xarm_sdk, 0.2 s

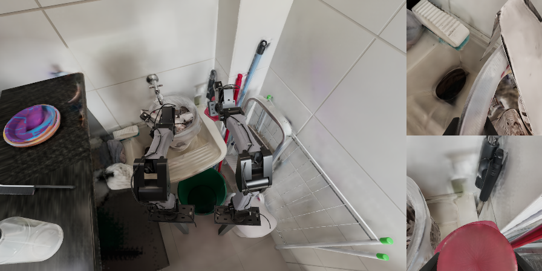R 473 -44 237, 76 20 -62, 26 -97 0, 62. L 361 257 155, 44 55 -71, 85 -51 13, 21. Camera -150 3 939, 53 1 -85, 3 -100 0
right.set_servo_cartesian([473.3, -43.6, 237.4, -180.0, -51.7, 14.9])
right.set_gripper_position(571)
left.set_servo_cartesian([360.8, 257.4, 155.2, 169.4, -43.9, 66.2])
left.set_gripper_position(199)

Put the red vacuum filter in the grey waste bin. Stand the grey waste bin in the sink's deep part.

right.set_gripper_position(192)
left.set_servo_cartesian([369.4, 247.8, 115.6, 169.8, -44.3, 67.8])
left.set_gripper_position(0)
